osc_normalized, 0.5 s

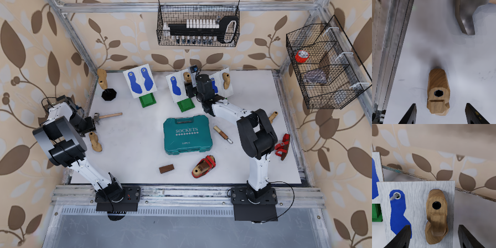R 518 -24 187, 84 38 -38, 41 -91 0, 57. L 289 490 66, 2 0 -100, 41 -91 0, 56. Camera -122 -27 947, 47 3 -88, 1 -100 -2

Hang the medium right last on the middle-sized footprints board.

[0.000, 0.000, 0.000, 0.000, 0.000, 0.000, -0.22, 0.005, 0.003, 0.003, 0.000, 0.000, 0.000, -0.20]
